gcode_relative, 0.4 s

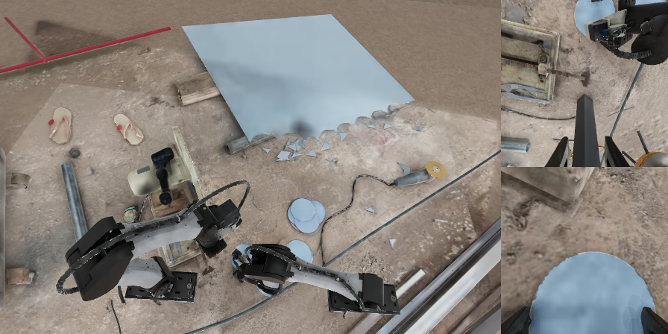R 153 72 21, 55 47 -69, 75 -65 15, 93. L 122 168 334, -1 0 -100, -76 -66 0, 31. Camera -111 44 1224, 52 1 -85, 5 -100 2

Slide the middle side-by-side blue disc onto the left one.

T1 G91 G1 X16.5 Y-11.2 Z1.3 A0.5 B0.0 C-0.1 S92.9
T2 G91 G1 X0.0 Y0.0 Z0.0 A0.0 B0.0 C0.0 S32.3
